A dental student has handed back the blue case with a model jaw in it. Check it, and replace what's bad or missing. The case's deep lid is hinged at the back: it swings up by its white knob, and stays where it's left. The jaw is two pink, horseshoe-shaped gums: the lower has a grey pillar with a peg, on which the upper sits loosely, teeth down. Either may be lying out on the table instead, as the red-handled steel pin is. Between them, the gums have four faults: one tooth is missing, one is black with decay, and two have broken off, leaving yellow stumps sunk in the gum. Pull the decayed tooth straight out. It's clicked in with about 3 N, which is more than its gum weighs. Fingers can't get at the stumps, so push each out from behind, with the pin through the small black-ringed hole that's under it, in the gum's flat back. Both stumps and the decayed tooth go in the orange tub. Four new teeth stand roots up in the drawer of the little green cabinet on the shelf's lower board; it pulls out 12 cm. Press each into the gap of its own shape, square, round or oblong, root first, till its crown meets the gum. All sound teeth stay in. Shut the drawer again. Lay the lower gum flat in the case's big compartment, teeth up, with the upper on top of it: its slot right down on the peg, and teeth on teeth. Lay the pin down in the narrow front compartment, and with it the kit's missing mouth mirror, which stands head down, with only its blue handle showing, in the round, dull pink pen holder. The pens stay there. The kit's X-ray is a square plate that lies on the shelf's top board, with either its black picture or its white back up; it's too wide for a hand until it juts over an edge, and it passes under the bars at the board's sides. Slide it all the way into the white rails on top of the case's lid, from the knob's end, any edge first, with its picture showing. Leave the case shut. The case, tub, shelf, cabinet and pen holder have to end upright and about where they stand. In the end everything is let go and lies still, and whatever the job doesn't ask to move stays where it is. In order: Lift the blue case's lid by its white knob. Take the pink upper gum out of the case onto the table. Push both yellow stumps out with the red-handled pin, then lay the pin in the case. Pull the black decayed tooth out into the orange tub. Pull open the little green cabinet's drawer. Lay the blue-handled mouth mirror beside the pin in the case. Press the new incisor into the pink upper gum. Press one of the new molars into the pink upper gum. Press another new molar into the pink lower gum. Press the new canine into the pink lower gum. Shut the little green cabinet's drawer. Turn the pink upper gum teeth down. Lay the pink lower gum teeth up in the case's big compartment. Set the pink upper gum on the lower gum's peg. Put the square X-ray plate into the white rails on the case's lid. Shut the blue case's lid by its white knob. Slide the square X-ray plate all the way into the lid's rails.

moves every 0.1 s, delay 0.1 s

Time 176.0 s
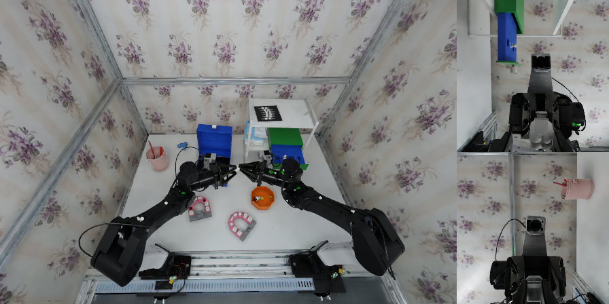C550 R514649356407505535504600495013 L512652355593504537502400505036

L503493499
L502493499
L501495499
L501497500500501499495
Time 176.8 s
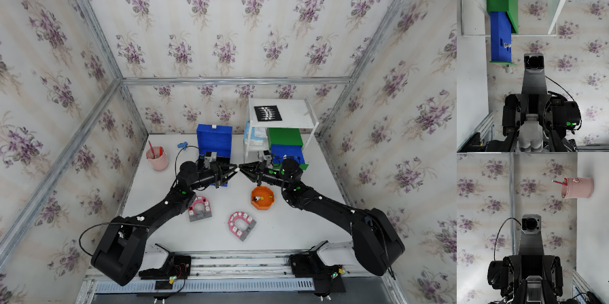C550 R514649356407505535504600495013 L512650356593501537500400503024

L500502499499500500491
L500502499499500501491
L500502499499500501491
L500502499499500501495
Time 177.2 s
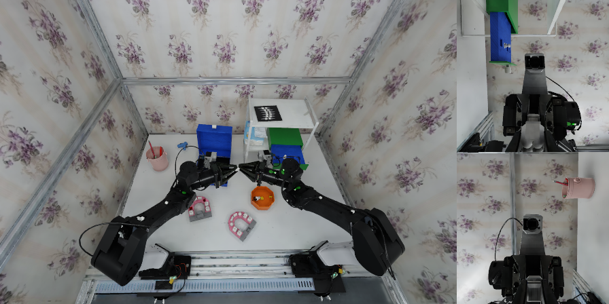C550 R514648356407505535503600495013 L512650356593501537500400503019

L500502499499500501495
L500502499499500501495
L500502499499500501506
hold
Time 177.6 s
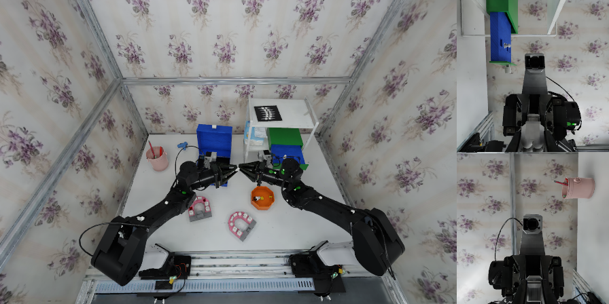C550 R514648356407505535503600495013 L512650356593501537500400504019

hold
hold
hold
hold
